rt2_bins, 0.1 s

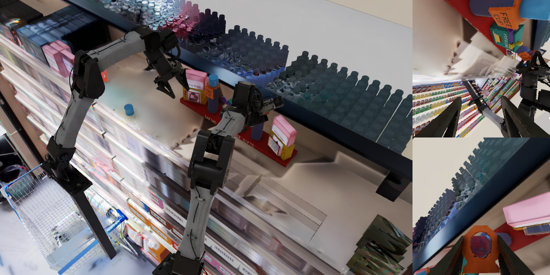R 608 -134 185, 86 -4 -51, -38 -72 -58, 52. L 458 141 215, 6 -66 -75, 50 -63 59, 66. Camera -190 -532 1023, 50 42 -75, 64 -77 0

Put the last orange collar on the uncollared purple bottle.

0 128 128 128 128 128 128 227 128 128 128 128 128 128 72
